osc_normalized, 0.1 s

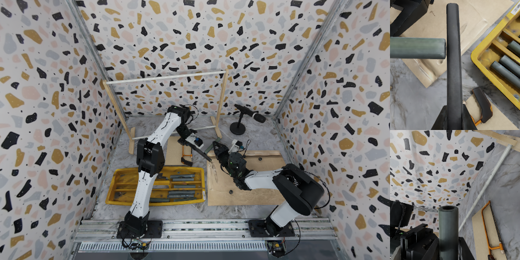R 366 -58 182, 91 41 -9, 3 -27 -96, 19. L 363 51 156, -27 -49 -83, -71 69 -17, 14. Camera -125 66 894, 64 -2 -77, -1 -100 1

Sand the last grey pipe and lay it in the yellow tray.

[0.000, -0.001, -0.003, 0.000, 0.000, 0.000, 1.00, 0.025, 0.047, 0.000, 0.005, 0.000, 0.033, 1.00]
